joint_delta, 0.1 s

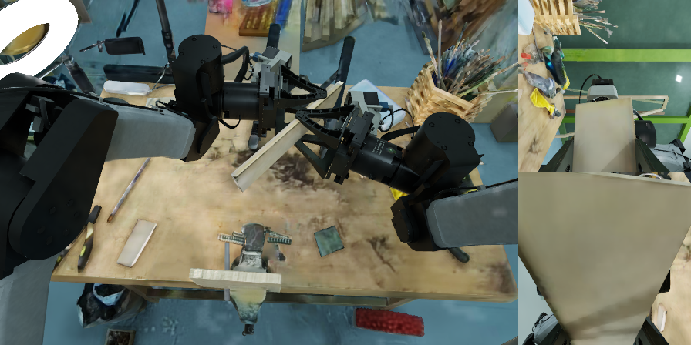R joints 8 101 28 73 -53 92, 355 -86 169, 49 87 0, -3 2 -100, 53. L joints -27 132 80 52 68 -90, 400 -114 167, -9 -100 0, 1 0 100, 50. Camera 54 -4 570, 49 -4 -87, -4 -100 2

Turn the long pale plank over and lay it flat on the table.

R498496498502501495488 L504501492498494496489
